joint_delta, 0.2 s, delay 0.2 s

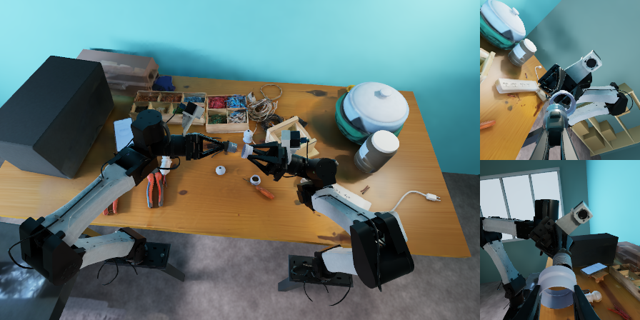R joints 24 78 34 74 -59 34, 237 -48 344, 6 96 26, 99 -3 -12, 32. L joints -25 67 56 0 55 -42, 243 41 356, 15 -98 -11, -62 -18 76, 12. Camera -133 -33 935, 50 3 -86, 8 -100 2

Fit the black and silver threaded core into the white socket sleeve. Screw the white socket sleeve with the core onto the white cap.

R500499500498501500495 L498492498506498496494
